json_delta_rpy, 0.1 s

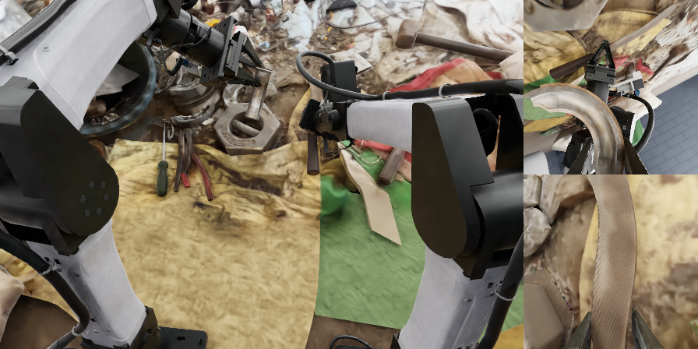R 506 -75 40, 61 21 -77, -13 -93 -35, 33. L 444 50 235, 21 -70 -68, 89 -15 43, 26. Camera 50 -8 570, 49 8 -87, 8 -100 -4

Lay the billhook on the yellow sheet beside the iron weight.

{"right": {"grip": 0.00}, "left": {"grip": 0.00}}
